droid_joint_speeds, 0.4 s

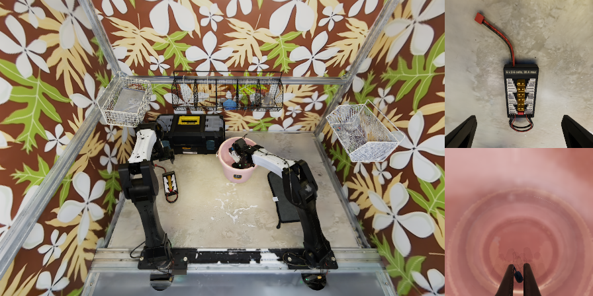R joints 32 130 102 -45 0 -1, 423 -29 35, 24 16 -96, 55 -84 0, 8. L joints 8 122 113 -82 1 -10, 402 365 126, -2 -1 -100, 30 -95 0, 89. Camera -117 66 894, 63 0 -78, 0 -100 0

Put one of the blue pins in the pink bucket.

[0.00, 0.01, 0.00, 0.00, 0.00, 0.00, 0.97, 0.00, 0.00, 0.00, 0.00, 0.00, 0.00, 0.05]
